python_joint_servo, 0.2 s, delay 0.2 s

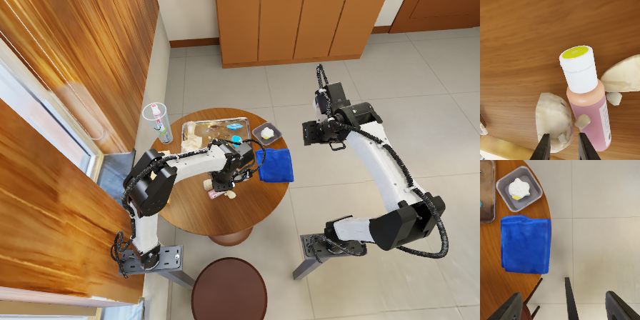R joints 13 72 79 -69 6 12, 284 -262 249, 47 0 -88, 0 -100 0, 69. L joints -53 112 79 -61 -18 28, 248 75 51, 20 25 -95, -96 -13 -24, 23. Camera -193 2 900, 53 -2 -85, -7 -100 -3
right.servo_j([0.228, 1.261, 1.380, -1.210, 0.104, 0.204])
right.gripper.move(0.069)
left.servo_j([-0.917, 1.947, 1.371, -1.071, -0.318, 0.488])
left.gripper.move(0.023)

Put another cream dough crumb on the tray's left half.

left.servo_j([-0.917, 1.948, 1.371, -1.071, -0.318, 0.488])
left.gripper.move(0.002)
